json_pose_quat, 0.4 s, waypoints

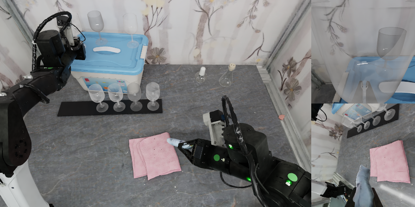R 205 -76 207, 48 69 -54, 14 -67 -73, 21. L 615 313 259, 98 0 -18, -2 -100 -9, 7. Camera -6 -2 712, 58 2 -81, 2 -100 -1
{"right": {"position": [0.205, -0.076, 0.207], "rotation": [0.404, -0.878, 0.039, -0.255], "gripper": 0.021}, "left": {"position": [0.615, 0.313, 0.259], "rotation": [0.026, -0.768, 0.035, -0.639], "gripper": 0.007}}

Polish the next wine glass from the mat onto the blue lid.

{"right": {"position": [0.206, -0.073, 0.218], "rotation": [0.420, -0.867, 0.038, -0.266], "gripper": 0.000}, "left": {"position": [0.706, 0.321, 0.238], "rotation": [-0.008, -0.759, 0.009, -0.651], "gripper": 0.000}}
